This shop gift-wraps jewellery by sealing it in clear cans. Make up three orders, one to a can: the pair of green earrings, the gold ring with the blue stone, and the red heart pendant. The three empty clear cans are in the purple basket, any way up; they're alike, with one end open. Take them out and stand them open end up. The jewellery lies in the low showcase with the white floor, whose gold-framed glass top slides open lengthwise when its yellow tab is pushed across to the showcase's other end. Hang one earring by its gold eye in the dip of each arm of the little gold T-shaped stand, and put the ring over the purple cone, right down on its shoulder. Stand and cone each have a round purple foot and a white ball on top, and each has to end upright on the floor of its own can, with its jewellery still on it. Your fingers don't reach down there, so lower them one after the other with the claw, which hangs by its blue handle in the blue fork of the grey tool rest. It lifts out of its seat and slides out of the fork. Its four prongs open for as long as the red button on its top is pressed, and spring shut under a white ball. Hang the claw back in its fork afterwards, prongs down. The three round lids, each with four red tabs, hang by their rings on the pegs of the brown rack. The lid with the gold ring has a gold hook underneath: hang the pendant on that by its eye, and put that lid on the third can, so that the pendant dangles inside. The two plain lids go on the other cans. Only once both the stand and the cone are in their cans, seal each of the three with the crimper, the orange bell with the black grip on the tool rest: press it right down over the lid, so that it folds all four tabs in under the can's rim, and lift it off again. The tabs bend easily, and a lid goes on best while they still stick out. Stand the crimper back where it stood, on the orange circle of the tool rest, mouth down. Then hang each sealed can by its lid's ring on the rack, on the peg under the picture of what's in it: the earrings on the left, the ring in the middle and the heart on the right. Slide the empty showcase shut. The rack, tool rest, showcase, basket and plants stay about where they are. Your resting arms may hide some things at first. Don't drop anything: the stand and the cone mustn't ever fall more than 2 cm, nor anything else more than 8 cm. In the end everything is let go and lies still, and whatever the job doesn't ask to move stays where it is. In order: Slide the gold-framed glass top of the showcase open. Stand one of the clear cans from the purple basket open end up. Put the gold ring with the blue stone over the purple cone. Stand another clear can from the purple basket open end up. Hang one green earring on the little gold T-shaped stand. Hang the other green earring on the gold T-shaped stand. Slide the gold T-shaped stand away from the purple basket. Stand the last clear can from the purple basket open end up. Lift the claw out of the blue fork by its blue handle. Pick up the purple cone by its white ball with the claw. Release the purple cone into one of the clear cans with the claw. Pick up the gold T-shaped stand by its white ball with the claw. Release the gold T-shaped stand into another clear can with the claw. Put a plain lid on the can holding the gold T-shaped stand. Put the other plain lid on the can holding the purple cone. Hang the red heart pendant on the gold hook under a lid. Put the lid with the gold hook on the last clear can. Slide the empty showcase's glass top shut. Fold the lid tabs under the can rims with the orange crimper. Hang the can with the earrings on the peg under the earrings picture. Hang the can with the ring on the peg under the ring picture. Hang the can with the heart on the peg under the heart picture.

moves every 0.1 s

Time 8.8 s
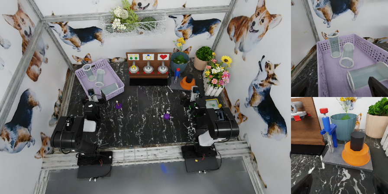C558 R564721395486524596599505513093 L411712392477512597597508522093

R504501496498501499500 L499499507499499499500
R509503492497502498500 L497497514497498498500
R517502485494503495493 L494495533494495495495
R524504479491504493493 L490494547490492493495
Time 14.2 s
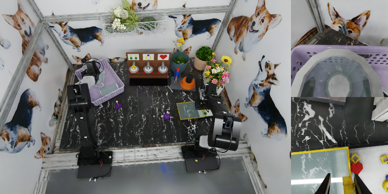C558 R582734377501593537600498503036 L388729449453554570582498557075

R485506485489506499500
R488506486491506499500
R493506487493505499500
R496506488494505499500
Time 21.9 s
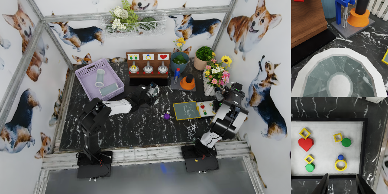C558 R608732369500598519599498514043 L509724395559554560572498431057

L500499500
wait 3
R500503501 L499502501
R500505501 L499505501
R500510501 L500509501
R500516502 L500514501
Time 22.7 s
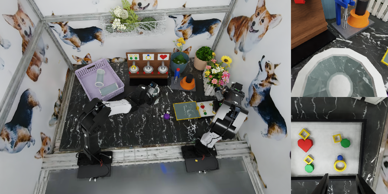C558 R609732369501598520599497514043 L509724395559553561572498431057

R499521500 L500517502
R497526499 L500520502
R497526498498500502500 L501522501
R497523499498500502500 L500524501
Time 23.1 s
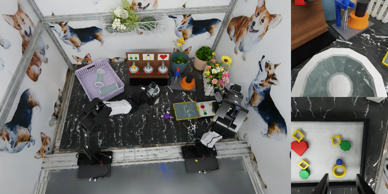C558 R609736369501598521599496514043 L510725395560551561572498431057

R497519499 L500523500
R497516498 L499521500
R496514497 L499519500
R495513496497500502500 L499519500
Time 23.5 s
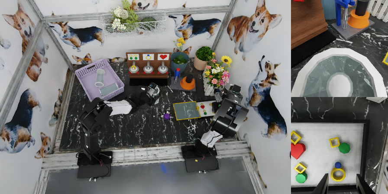C558 R609738370501598522599495514043 L510725395560551561572498431057

R495513496497500502500 L499519500
R495513496497500503500 L499519500498501502490
R495513496497500503500 L499517499498501502490
R495511496498500502500 L499510499
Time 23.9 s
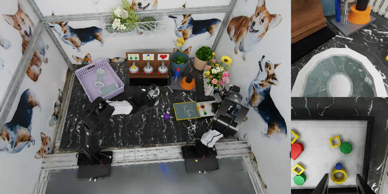C558 R609739369501598520599497514043 L510729395560553561572498431057

R496506498 L499503500
L499503500
L499503500
L499503500
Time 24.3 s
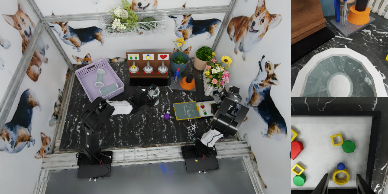C558 R609741368500598519599498513043 L510729395560552560572498430057

L498503500
L498503500
L499503500
L499503500
L499503500
L498503500
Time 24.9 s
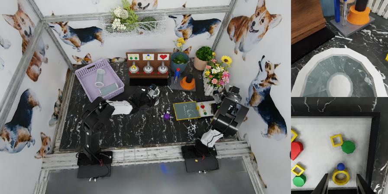C558 R609741369500598519599498513043 L510729395560552560572498430057

L498503500
L499503500
R500500500500500501470 L499503500499499501523
R500500500500500501470 L499503500499499501523
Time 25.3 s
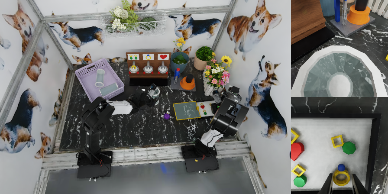C558 R608741369500598520599498513027 L510730395560553560572498430070

R501500499499500500483 L499502499499500501517
R501500498499500500489
R500500498499500500489 L500498500
R500500498499500500489
R500497498 L497495497
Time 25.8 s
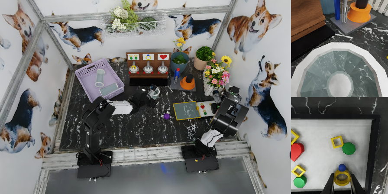C558 R608741369500598520599498513025 L509731395560554560572498430078

R500495498 L494492494
R497485498 L487483487
R494476497 L480474480
R477465495498501500490 L470463479501498498500
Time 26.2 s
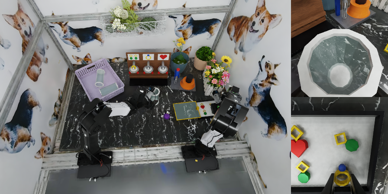C558 R607739368499598518599499514025 L505729390559555559572498430078

R462456494499502499490 L462459481502497497500
R444456487498504500490 L447468493500492497500
R435460479496507501490 L436479503497488497500
R434469474494510501490 L430486513495484497500
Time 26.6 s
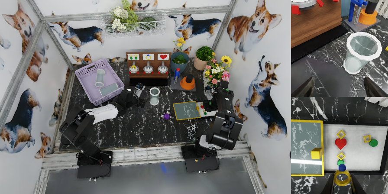C558 R589726367500598520598497517025 L487718390553553566579497439078

R436477471493513501490 L429487517494483496500
R443485474493515501490 L433484520494483495500
R449489478494516500490 L435482523494483494500
R453494487497517498490 L438484528494483493500
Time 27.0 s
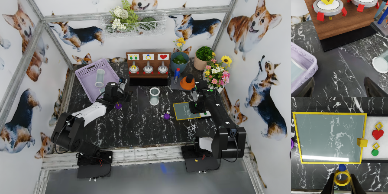C558 R567722360499599514599499514025 L461715398538555574591493459078

R454496496499517497490 L441482534495483492500
R450498507503517498490 L445483541497484492495
R446500515504517498490 L447491544497485492495
R439501521507517499490 L448506544496486492500
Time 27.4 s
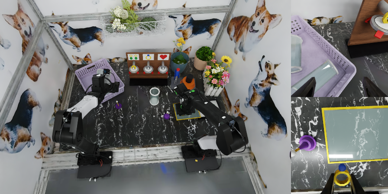C558 R548724358503599510600496509025 L439712411524555580597487479074

R434501525510516501490 L448513544497487492500
R446499523511515502490 L450517545499488493500
R460496521510513502490 L451517548501489493500
R480493517508511502490 L454517548503490493500
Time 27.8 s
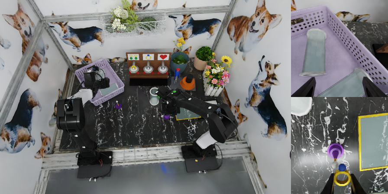C558 R531727361504599514600496500025 L419722424514560579598482496074

R491492514507508501490 L455517547505491494500
R498492510506505500490 L467511537505494495500
R498492508505503500490 L478505529505496495500
R498493508504502499490 L493495519506499496500
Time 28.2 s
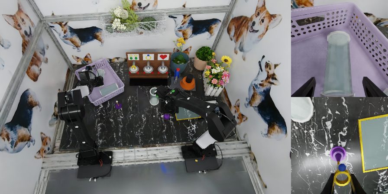C558 R530726363504599516600497495025 L406730432508560580598480506074

R499493508504502499490 L501489514506501497500
R499494507504501500490 L505489509505501497500
R500497504 L504490508504501497500
R500498501 L504491508504501497500
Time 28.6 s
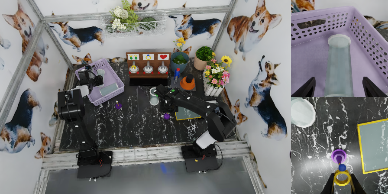C558 R530725364504598519600497494025 L406730434509558581598479505074

L504491508504501498500
L503492506503501498500
L503496504
L502499501
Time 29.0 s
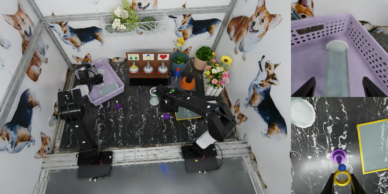C558 R530725364505598519600496494025 L406727435510556582597477504074

hold
L501502500
hold
hold
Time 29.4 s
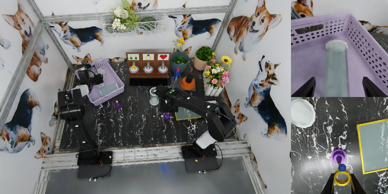C558 R530725364505598519600496494025 L406728436510556582597477504074

hold
hold
hold
hold
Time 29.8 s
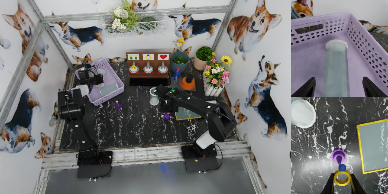C558 R530725365504598520600497494025 L406728436510556582597477504074

hold
R500501500 L500502501
R499502500 L501505502
R499503500 L503511505
R498504500 L503517507
R498506499 L503520509
